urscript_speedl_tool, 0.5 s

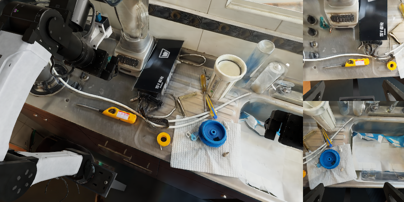R 336 425 150, 19 87 46, 94 -2 -35, 95. L -151 420 342, 18 91 37, 91 -1 -41, 95. Camera 706, 0 88 48, 100 0 0

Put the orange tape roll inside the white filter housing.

speedl(in_tool([0.006, -0.079, 0.106, -0.03, 0.51, -0.11]), a=5) # right
rq_move(0) # right
speedl(in_tool([-0.079, 0.125, 0.090, 0.00, -0.19, -0.16]), a=5) # left
rq_move(19) # left
